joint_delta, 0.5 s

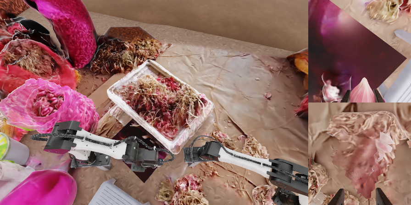R joints -121 152 103 -39 -11 13, -216 -723 203, 15 -12 -98, -70 69 -19, 39. L joints -98 91 54 -45 0 0, -39 25 385, -2 -12 -99, -99 14 0, 26. Camera -174 -36 1244, 50 -1 -86, -4 -100 -1

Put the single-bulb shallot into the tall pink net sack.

R504570560499519485555 L500500500500500500496
